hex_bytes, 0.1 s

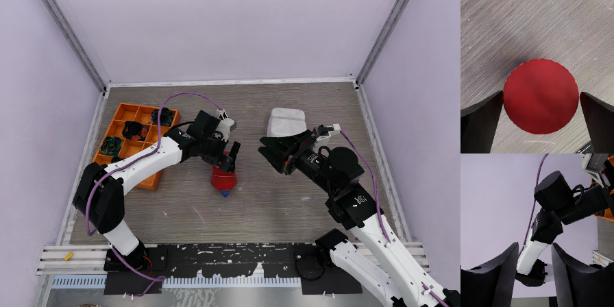R 66 597 358, -68 2 73, -2 100 -5, 37. L -58 840 441, 48 82 32, 77 -21 -60, 90. Camera 952, -3 87 49, 100 4 0

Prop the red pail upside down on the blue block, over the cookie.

80080080080080080098E8038037868017F47FF000
